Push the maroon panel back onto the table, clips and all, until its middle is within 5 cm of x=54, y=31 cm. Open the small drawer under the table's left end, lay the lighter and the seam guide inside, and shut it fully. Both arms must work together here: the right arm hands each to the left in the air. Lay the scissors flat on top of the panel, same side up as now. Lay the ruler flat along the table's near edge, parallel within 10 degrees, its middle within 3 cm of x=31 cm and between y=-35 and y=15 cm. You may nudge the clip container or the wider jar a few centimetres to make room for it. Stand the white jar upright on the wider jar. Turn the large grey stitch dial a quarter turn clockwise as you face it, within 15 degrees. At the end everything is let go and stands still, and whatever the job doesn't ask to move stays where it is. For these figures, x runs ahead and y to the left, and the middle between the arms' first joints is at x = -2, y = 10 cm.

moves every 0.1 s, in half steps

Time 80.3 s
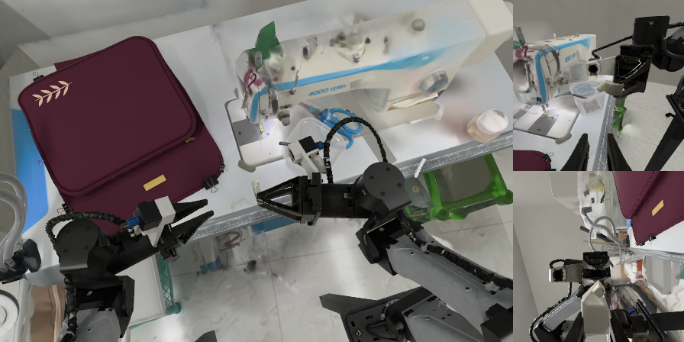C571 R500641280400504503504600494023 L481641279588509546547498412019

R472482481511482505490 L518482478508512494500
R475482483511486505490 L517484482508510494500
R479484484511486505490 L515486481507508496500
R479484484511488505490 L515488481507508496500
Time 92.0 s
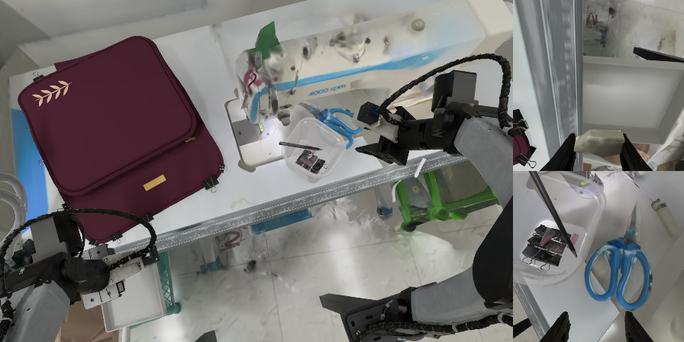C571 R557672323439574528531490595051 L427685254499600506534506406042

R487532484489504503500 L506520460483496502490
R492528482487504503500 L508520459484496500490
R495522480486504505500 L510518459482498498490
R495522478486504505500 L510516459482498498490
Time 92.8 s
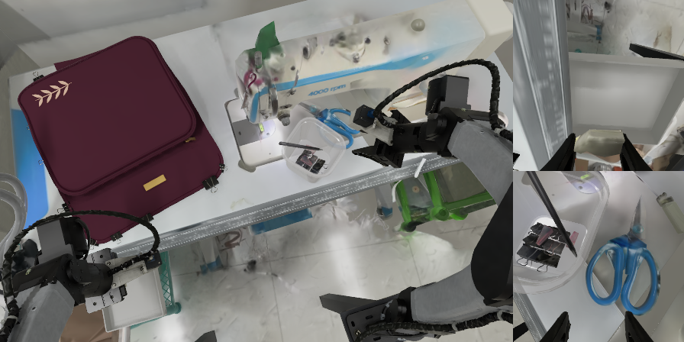C571 R556676322440575527532492594051 L427687251497600501534502406042

R497506489493500502500 L505504481492498498490
R497500495 L502500490
L501500496
hold
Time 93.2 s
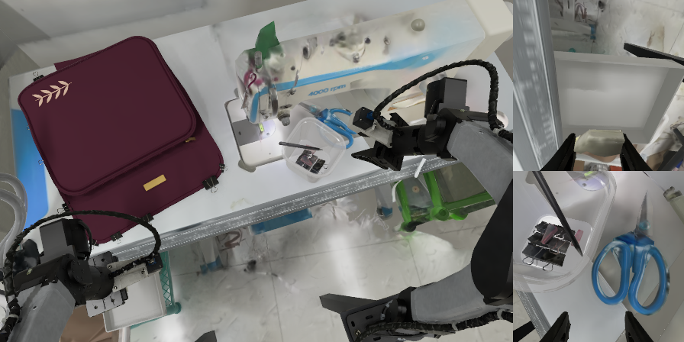C571 R556677321439575525533495594051 L428688249498600498535499406042

R498496501
R500496502
R499496504
R499496504
R499496504
R499496504
R499496504
R499496504
R499496504502500500460 L500516502
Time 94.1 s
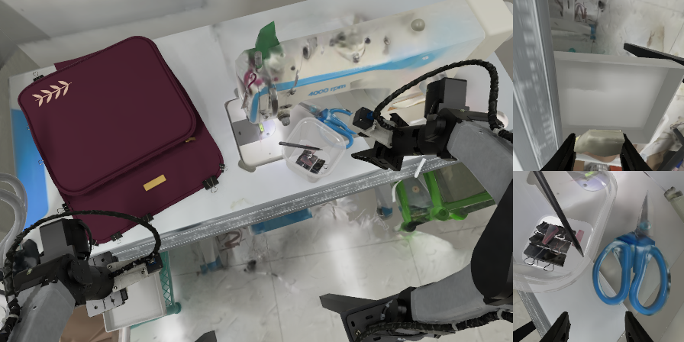C571 R555677321439575525533495594042 L428688248498600498535499406042

R499496504502500500460 L500534502
R495506511502500500467 L500550502
R489516520502500500488 L499560506
R483520527 L497558512
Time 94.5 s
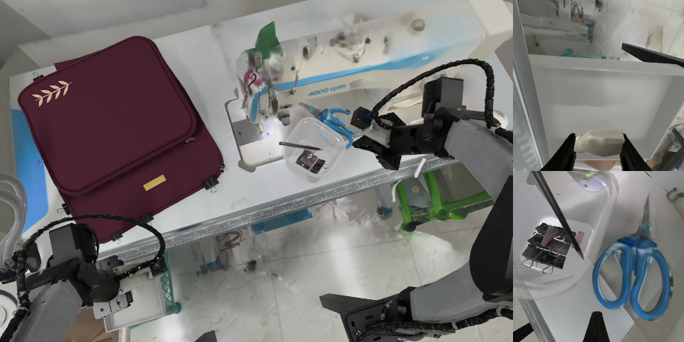C571 R554678322438575524532496595000 L429695247499600496535497406042

R480518530 L494554515
R481510534 L494542517
R482506537 L494534515
R491504529502506499500 L497522514
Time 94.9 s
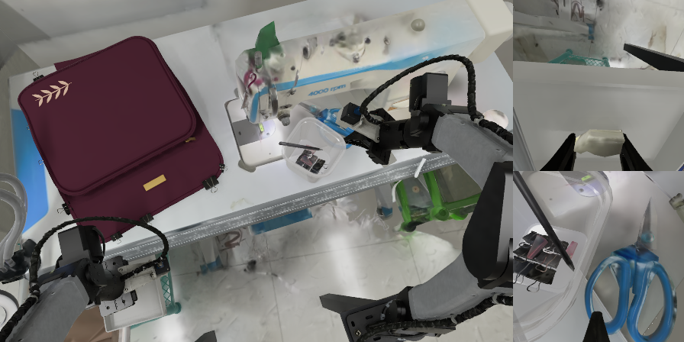C571 R550680325438575523531496595000 L428700248498600497535498406042

R498504518502506499500 L498514510
R504512507499506498500 L498510508
R505520503 L499510504
R504526499497504497500 L500510502
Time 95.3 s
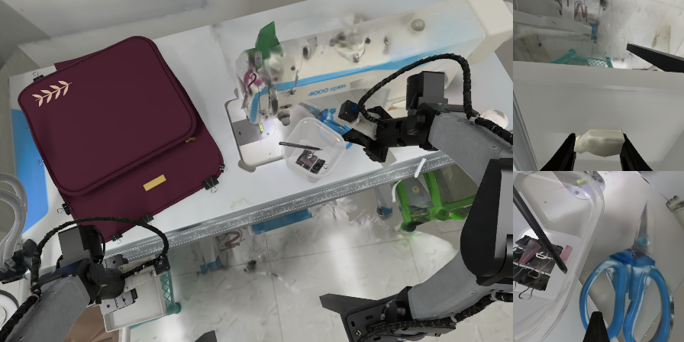C571 R550681327437574524531495595000 L428701249498600499535500406042

R505528497497504497500 L500508500
R506528493495504497500 L500506500
R505530489495504497500
R503534486492504498500
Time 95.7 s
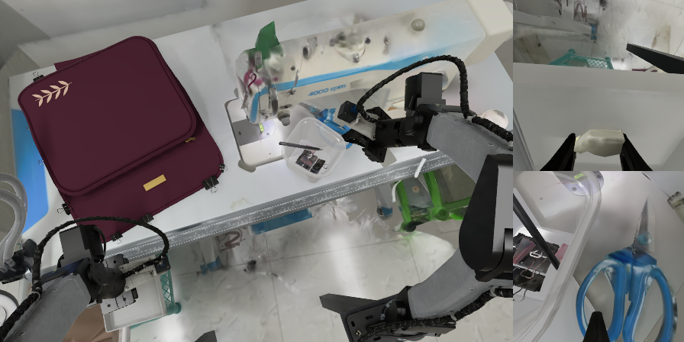C571 R550682327438574524532495595000 L428702249498600499535500406042

R503534486492504498500
R505528489495504497500
R505522489495502497500
R505522487493502496500
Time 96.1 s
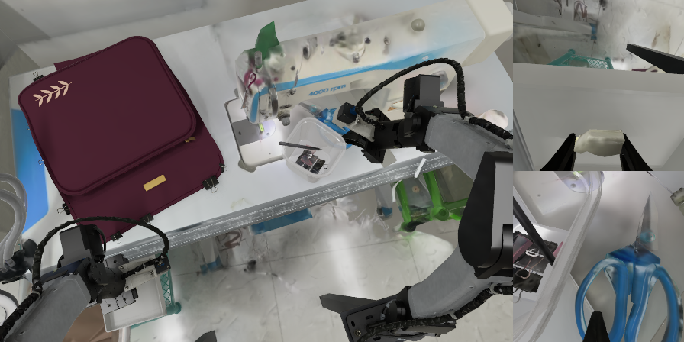C571 R549684327437574524532496595000 L428702249498600499535500406042

R506520485493502496500
R505520487493502496500
R505520487493502496500
R505518487493502496500
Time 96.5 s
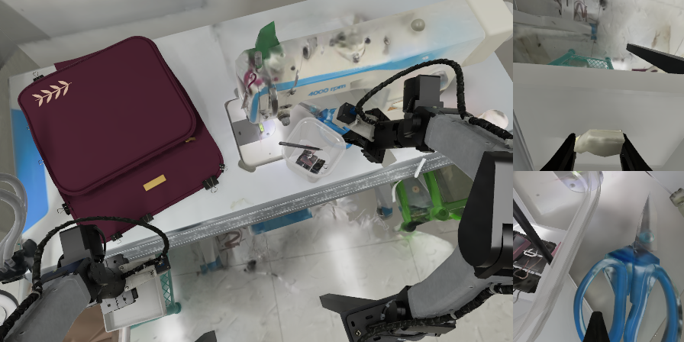C571 R549684328437574525532495595000 L428702249498600499535500406042

R505518487493502496500
R505518487493502496500
R505516487493502496500
R504516484493502496500
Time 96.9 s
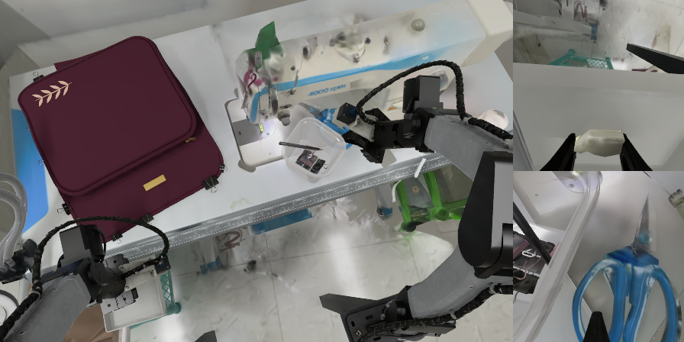C571 R549684328437573526532494595000 L428702249498600499535500406042

R504514484492502498500
R504514484492502498500
R504514484490502498500
R504512484490502498500
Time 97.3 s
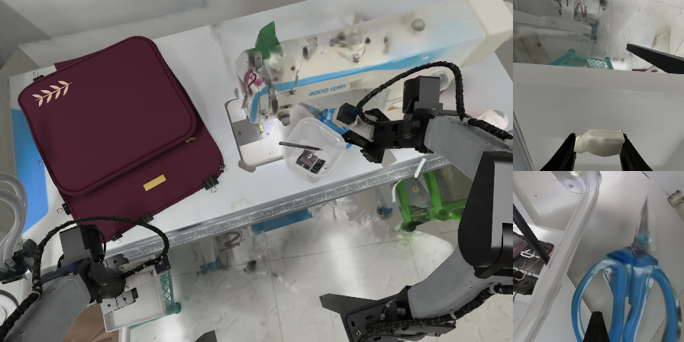C571 R549684328437573526532494595000 L428702249498600499535500406042

R504512484490502498500
R504512484490502498500
R504512484490502498500
R504512484490502498500
R504512484491500496500
R513510474491500496500 L500500498500500500514
R521508466491500496500 L500500498500500500513
R528508455491500496500 L500500498500500500510
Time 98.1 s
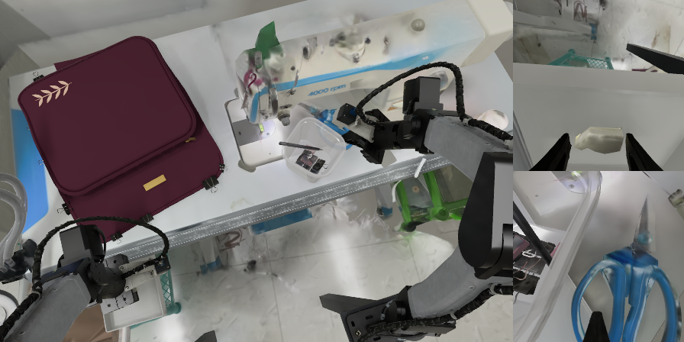C571 R549684327437573526532495594000 L428702249498600499535500406054

R532506446491500496500
R538506446491500494500 L500484498
R542504447493498494500 L501468496
R533504459494498492500 L501454496
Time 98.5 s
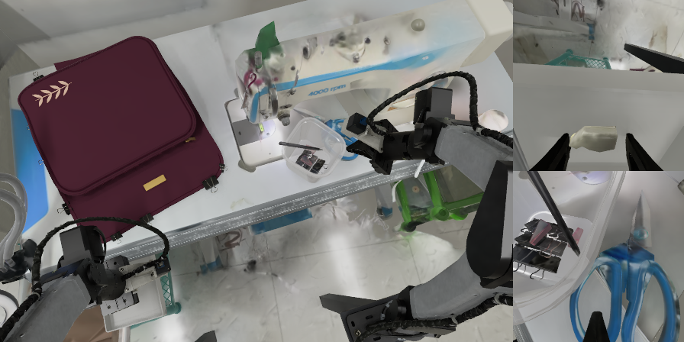C571 R553684321435572524533498594000 L429701247498600497535498406054

R523506473496498491500 L500442502
R518504492503498488500 L500432500
R517502504507498487500 L502428492
R518498509511498488500 L504430483
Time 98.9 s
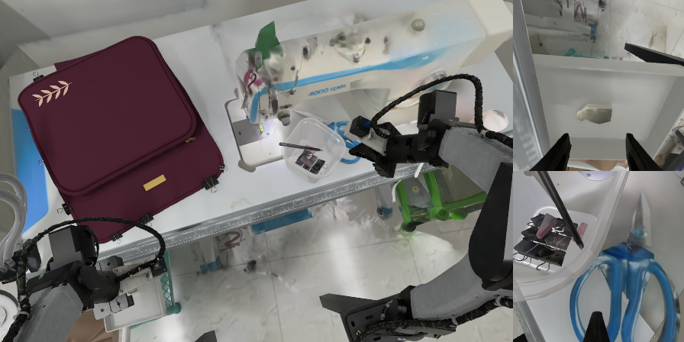C571 R554684320435572524533498594000 L429692247498600499535500406054

R519492513514498487500 L507436479
R519490515516498487500 L507446479
R520488518516500487500 L504456483
R520480519518500488500 L502468492
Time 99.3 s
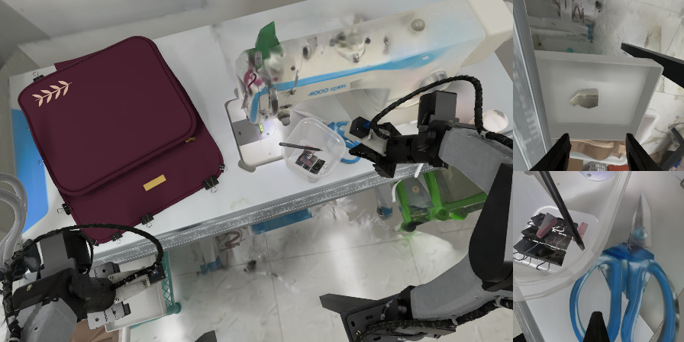C571 R554684320435572524532497595000 L430686243498600498535499406054

R519476521520500486500 L498476500
R521470524520500486500 L497482505
R518464525521500489500 L496484509
R515458529523500491500 L493484511
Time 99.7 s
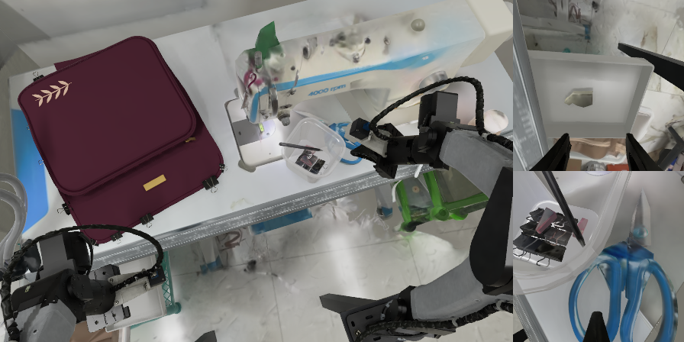C571 R555684319438574525533496594000 L431685242499600496535497406054

R515452531525498492500 L493484513
R513452532526498494500 L495486511
R510454534526498496500 L496490507
R508454533526498496500 L498496501
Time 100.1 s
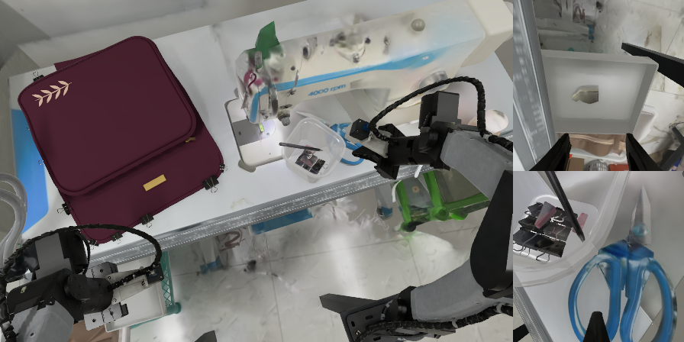C571 R556684319440576525533495594000 L430683244498600499535499406054

R508454535525498498500
R508454535525498498500
R508454535525498498500
R506454534525498500500
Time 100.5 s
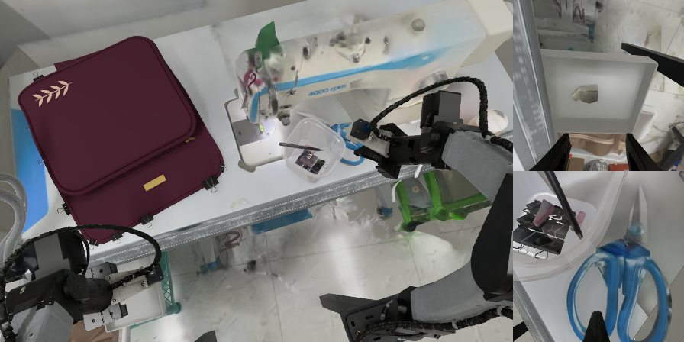C571 R557683319442577527533492594000 L430683244498600499535499406054

R502460532522498502500
R498472524516496502500
R495482519510498502500
R495486513507498504500
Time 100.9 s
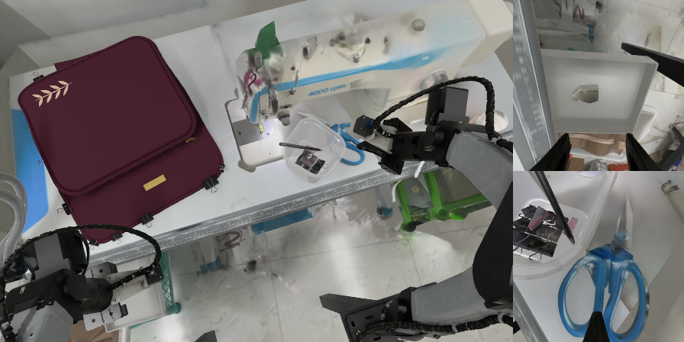C571 R558680321442576531532486594000 L430683244498600499535499406054

R496490509505498505500
R495494503
R496496501
hold
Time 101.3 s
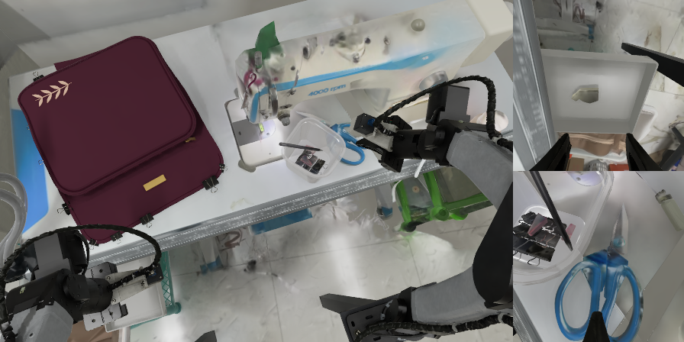C571 R557678323440573533532484593000 L430683244498600499535499406054

hold
hold
hold
R502502500498500500540
R502502500498500500540
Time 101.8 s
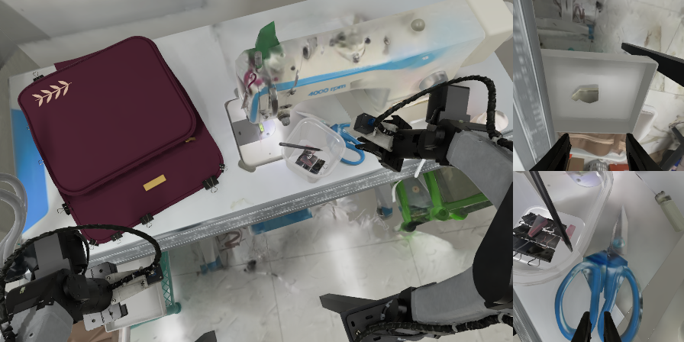C571 R557678323440573533532484593026 L430683244498600499535499406054

R500502498498500500525
R501506496
R500506494
R500506494
